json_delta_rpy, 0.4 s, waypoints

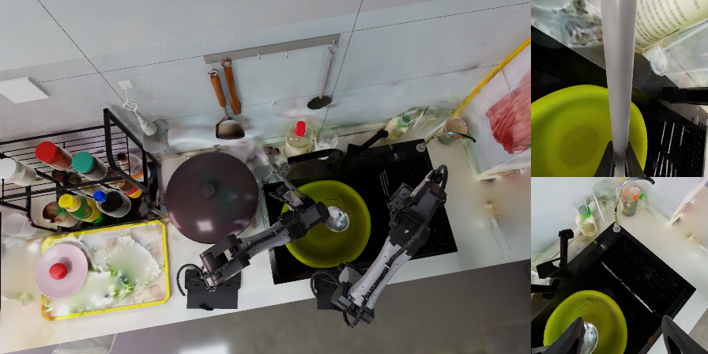R 237 -395 330, 52 -36 -77, -58 -82 0, 71. L 281 -99 83, 67 -17 -72, 45 -68 58, 11. Camera -4 11 1423, 26 2 -97, 0 -100 -2

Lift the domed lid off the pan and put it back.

{"right": {"position": {"x": 0.1, "y": 0.0, "z": 0.1}, "rotation": {"roll": -0.1, "pitch": -0.1, "yaw": 0.0}}, "left": {"position": {"x": -13.7, "y": -14.9, "z": -64.5}, "rotation": {"roll": 2.7, "pitch": 4.1, "yaw": 1.0}, "grip": 0.00}}
